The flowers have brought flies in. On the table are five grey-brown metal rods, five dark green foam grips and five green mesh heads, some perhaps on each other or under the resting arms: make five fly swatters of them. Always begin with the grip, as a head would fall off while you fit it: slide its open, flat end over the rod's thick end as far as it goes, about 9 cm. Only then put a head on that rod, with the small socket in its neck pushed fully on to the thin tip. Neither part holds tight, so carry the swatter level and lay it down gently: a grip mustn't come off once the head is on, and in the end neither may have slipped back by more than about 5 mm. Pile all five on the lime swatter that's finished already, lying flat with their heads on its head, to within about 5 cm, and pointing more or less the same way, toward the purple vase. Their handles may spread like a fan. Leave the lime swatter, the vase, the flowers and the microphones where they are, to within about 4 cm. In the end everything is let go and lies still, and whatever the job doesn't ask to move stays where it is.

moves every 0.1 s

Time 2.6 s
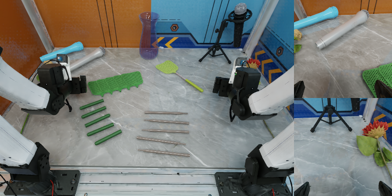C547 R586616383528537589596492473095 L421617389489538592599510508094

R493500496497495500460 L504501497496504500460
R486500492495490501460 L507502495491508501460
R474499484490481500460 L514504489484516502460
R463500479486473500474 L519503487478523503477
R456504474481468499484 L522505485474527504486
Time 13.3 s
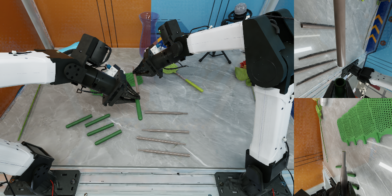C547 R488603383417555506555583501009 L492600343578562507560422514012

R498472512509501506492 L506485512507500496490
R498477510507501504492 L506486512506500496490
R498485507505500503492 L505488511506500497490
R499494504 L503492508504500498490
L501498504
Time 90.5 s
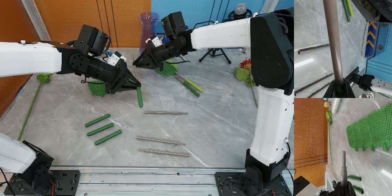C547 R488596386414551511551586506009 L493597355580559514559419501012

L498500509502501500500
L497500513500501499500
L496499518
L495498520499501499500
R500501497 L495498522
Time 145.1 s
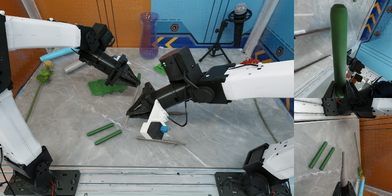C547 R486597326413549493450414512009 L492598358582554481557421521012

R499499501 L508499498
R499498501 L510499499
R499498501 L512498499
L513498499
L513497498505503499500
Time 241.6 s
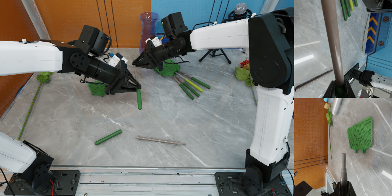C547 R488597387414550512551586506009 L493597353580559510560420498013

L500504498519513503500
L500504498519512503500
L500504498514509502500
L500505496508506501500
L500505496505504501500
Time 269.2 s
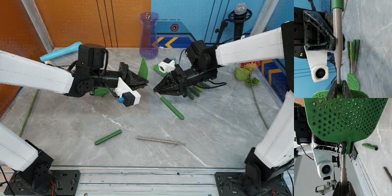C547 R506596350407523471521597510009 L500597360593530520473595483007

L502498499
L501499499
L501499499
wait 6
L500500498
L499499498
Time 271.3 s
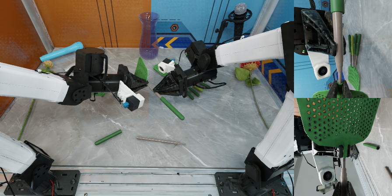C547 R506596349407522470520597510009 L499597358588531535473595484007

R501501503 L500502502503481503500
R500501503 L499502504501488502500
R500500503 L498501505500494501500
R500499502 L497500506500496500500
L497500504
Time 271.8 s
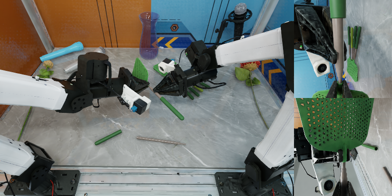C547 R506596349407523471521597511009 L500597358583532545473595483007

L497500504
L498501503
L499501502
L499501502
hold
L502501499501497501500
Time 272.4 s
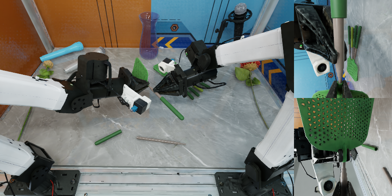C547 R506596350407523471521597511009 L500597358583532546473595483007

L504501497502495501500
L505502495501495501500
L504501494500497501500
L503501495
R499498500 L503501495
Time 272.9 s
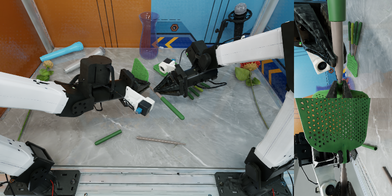C547 R506597350407524471522597510009 L500597358579532552473595483007

R499499500 L503500495
L503500495
L503501495
L502501496
L502500496
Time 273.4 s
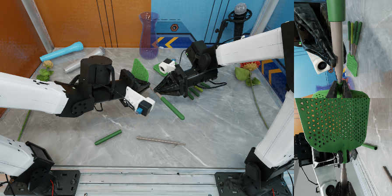C547 R506597350407524471522597509009 L501597358579532553473595483007

L502500496
L502500496
L503501497
L503501497
L503501497
L503501497
L503501497
L503500497
L502500497
L502500498
L502500498
L502500498500502500517
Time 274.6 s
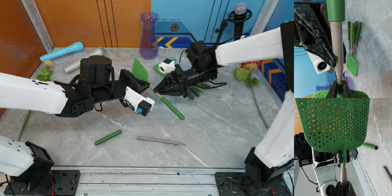C547 R506596350407523471521597509009 L501597357579533552473595482010

L502500498500502500517
L500500500501500500511
R501502496 L494499510502495500500
R501502496 L493499511502494500500
R501502496 L494499511502494500500
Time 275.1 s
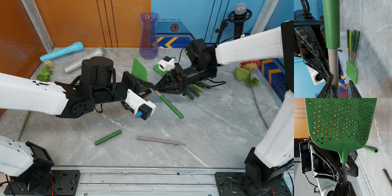C547 R506596351407523472520597512009 L503598354582533546472594483023

R501502496 L489497507502495500500
R501502496 L485495502502495500500
R501502496 L478492494502497500500
R501502496 L474490487
R501502497 L482493476500499501512
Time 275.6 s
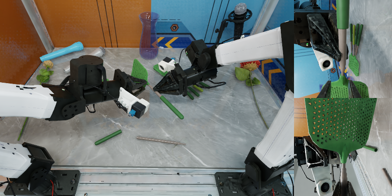C547 R506596350407523472521597512009 L496593353581529551475596485026

R501500498 L494499465498500502512
L516507453497500503507
L531512448496498503500
L528514461496495503500
L517511479497490502500
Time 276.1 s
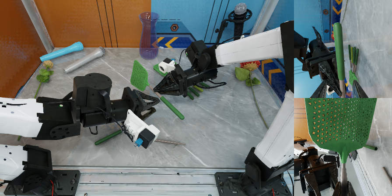C547 R506596350407523471521597510009 L506594331585532542471595487035

L510506505499488501500
L512502515500490499500
L517498520501493497500
L520492521501495495500
L519487518502496493500
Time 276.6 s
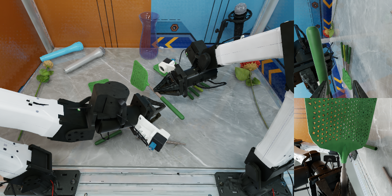C547 R506596350407523471521597510009 L510601333579538547466592483035

L517486515502496493500
L512484511502497493500
L509481509502497493500
R499499499 L507479508502498492500
L507479507502498492500
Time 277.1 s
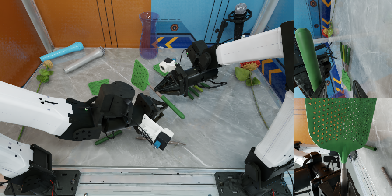C547 R507597350407524472522597510009 L513603335579539548465592483035

L507479508502497492500
L506479508502497492500
L506479507502498493500
L506479507503498493500
L506480506503498493500
R499501498 L505482505503499494500
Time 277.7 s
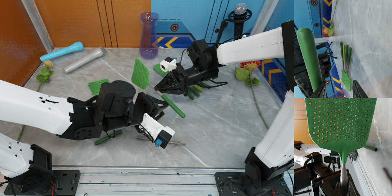C547 R507596351407522473520597510009 L513602335579538548467592481035

R498502498 L505483504503499494500
R498502497 L504483504503499494500
R498503497 L504483504503499495500
R498503497 L504484504503499495500
R499504497 L504484503503499495500
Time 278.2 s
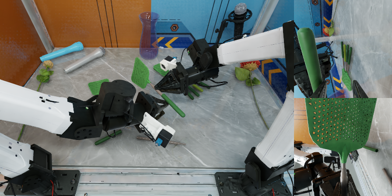C547 R507595351406522473520597511009 L513602336579538549467593481035

R499505497 L504485503503500495500
R498505497 L504485503503500495500
R498505497 L504485503503500495500
R498505497 L504485503503500495500
R499505497 L504485503503500495500
R499505496 L504485502503500495500
R498505496 L504486502503500495500
R498505497 L504486503503500495500
R498505497 L504486502503500495500
R498506496 L504486502503500495500
R498506496 L504486502503500495500
R499505497 L504486502503500495500
R498506496 L504486502503500495500
R498506496 L503489501503500495500
R498506497 L502492501503500495500
R499506496 L502495500503500495500
R498506496 L501498499503500496500
R498506496 L500500498503500496500
R497506495 L499502496502500496500
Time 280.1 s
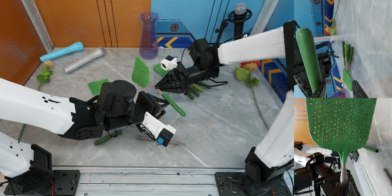C547 R507595352406521473519598510009 L514601336579536550469593482035

R497506495 L497504495502500496500
R497506495 L496507494502500497500
R497506495500498497492 L492505491
R497507496500498497492 L487504489
R498507497 L481502485
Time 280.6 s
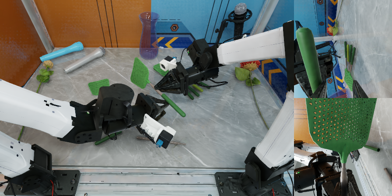C547 R507595351406521472519598510009 L514601336580532551472595483035

R499506500 L476500483
R502507503 L477495487
R504509507502503497492 L481493491
R503507507501503498492 L488496496499500504500
R502500504 L492518496495501512500
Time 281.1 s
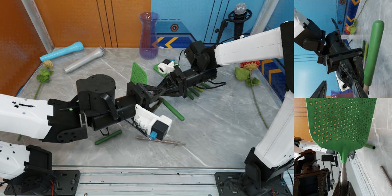C547 R506598349408526471524596512009 L511584334583515554488599490035

R501495503499501503492 L493540495493502518500
R501494503499500503492 L492552492492503520500
R501494502498500503492 L491557490492503520500
R500494501498500503492 L491557490492503520500
R499493500499500503492 L491556490492503520500
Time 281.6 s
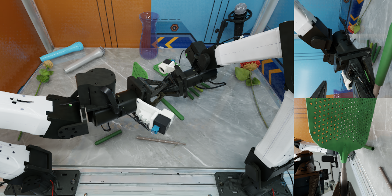C547 R506598350408525471523597511009 L511581336583515555489599490035

R499493499 L491556489492503520500
R500495499 L491556490492503520500
R500496498 L492553490492503519500
R500497499 L492549490493503517500
R500498499 L493539491494503514500
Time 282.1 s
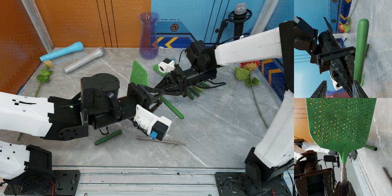C547 R506597350407523471521597510009 L509590335581525553479597486035

R500498499 L495527494496502510500
R501499499 L497515496498501506500
R501498499 L498508498499501503500
L499505498
hold
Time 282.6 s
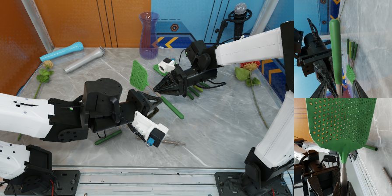C547 R506596350407523471521597510009 L508595333580532551472595483035

hold
hold
hold
hold
hold
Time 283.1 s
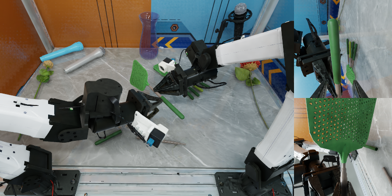C547 R506596350407523471521597511009 L508595333580533551472595484035

L501498500
L500498501
L500498501
L500498501
L502497502499499499500
L504496502
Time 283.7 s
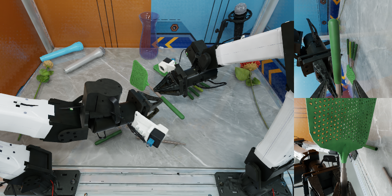C547 R506596350407523471521597511009 L508596333580533551472595484035

L506497504
L508496506
L510494507
L513490508499500496500
L514487508500500495500
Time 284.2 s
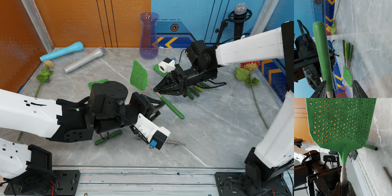C547 R506596350407523471521597511009 L510599334579536550469593482035

L513486509500499495500
L512487509500499495500
L511487509500499496500
L510487509500499496500
R498500498 L509487507500499496500
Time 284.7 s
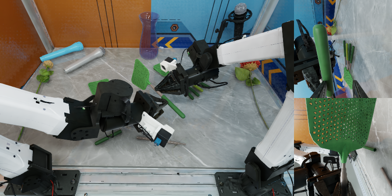C547 R507596351407523473521597511009 L512600335579536550469593482035

R497500497 L508487506500500496500
R497500497 L508487505500500496500
R497499497 L508486505500500496500
R497499497 L508486505500500495500
R497499497 L508486505500500495500
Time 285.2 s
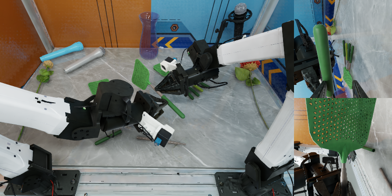C547 R507597351407524474522597512009 L512600336578536550469593482035

R497499497 L508485504500500495500
R498498496 L508485504501500495500
R498498496 L508485504501500495500
R498498496 L508485504501500495500
R498498496498498501492 L508485504501500495500
R498498496498498501492 L508485504501500495500
R497498496 L508485504501500495500
R497498497 L508484504501500495500
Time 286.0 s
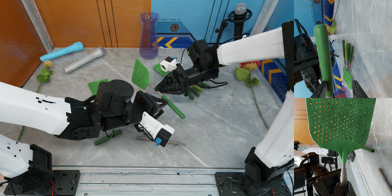C547 R507597351407525474522597513009 L512600336578536550468593482035

R497498497498498501492 L508484504501500495500
R497498497497498501492 L505486502501500495500
R497498497497498501492 L503488501501500495500
R497498497497499501492 L499489499501500495500
R497498497497499501492 L496489497501500495500
R497498497497499501492 L493486495501500495500
R498498497 L491484494501499496500
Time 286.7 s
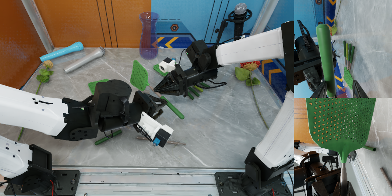C547 R506596350407524471521597511009 L512598335580534550471594483035

L492484495500499497531
R504500505 L491490496499499499531
R504501505 L492498498498498501517
R503502504 L494502499498498502500
R503502504 L498502501
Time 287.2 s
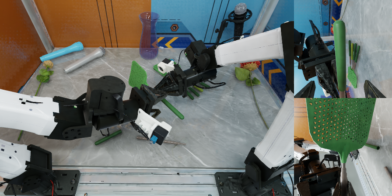C547 R506596349407522470520597510009 L510594334581531550473595484065

R502502504 L501501503
R501502502 L505500505
R500502501 L508500507
L509500508
L509499507
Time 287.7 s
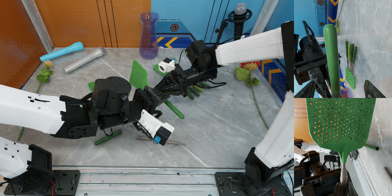C547 R506596350407522471520597510009 L513597335580535550470594482065

L507497507
L506495507500499497500
L504493506500499497500
L503491505501499497500
L503491503501499497500
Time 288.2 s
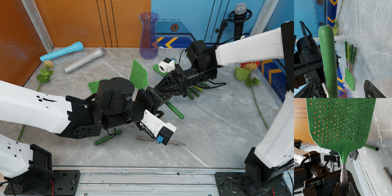C547 R506596350407522471520597510009 L514598336580534550470594482065

L502492503500499497500
L502493503
L501494503
L501495503
L501496502
